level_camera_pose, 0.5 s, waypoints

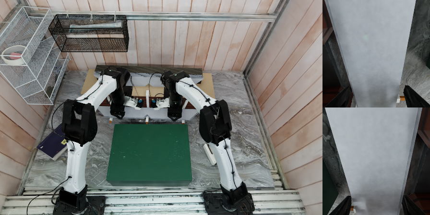R 77 832 533, 1 100 -1, 6 1 100, 74. L -190 829 542, 0 100 -2, -6 -2 -100, 74. Camera 898, 1 83 56, 100 -1 0
R519708383501600499506501600074 L452707386500600498494498400074

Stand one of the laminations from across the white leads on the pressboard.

R519707383500600501507499600074 L452707385500600499494499400073
